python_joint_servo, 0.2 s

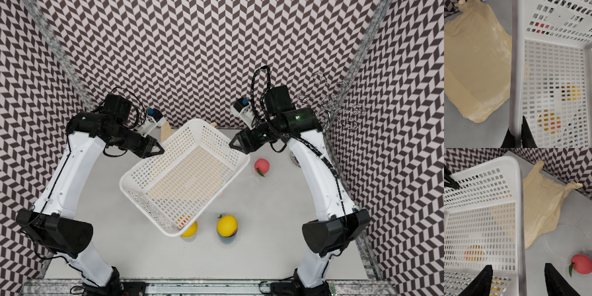R joints 17 101 122 -73 -30 -17, 371 -100 341, 34 63 -70, 75 -63 -21, 58. L joints -11 99 115 -79 29 19, 363 154 300, 28 -55 -78, -65 -71 27, 5. Camera -109 -55 892, 63 1 -78, 0 -100 -1
right.servo_j([0.304, 1.770, 2.132, -1.281, -0.519, -0.303])
right.gripper.move(0.058)
left.servo_j([-0.199, 1.736, 2.009, -1.373, 0.502, 0.333])
left.gripper.move(0.005)

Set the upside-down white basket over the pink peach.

right.servo_j([0.306, 1.784, 2.134, -1.264, -0.535, -0.296])
right.gripper.move(0.057)
left.gripper.move(0.000)
